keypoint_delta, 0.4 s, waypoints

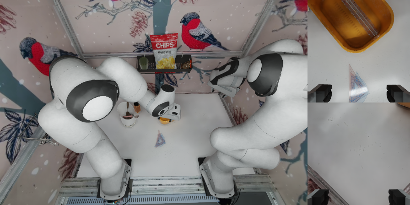R 476 684 675, -1 100 0, -71 -1 71, 73. L 67 728 481, 0 100 -1, 97 0 -24, 67. Camera 894, -1 76 65, 100 1 0

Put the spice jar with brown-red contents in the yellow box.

R500500500503500497497500503 L384498605501499492496499505
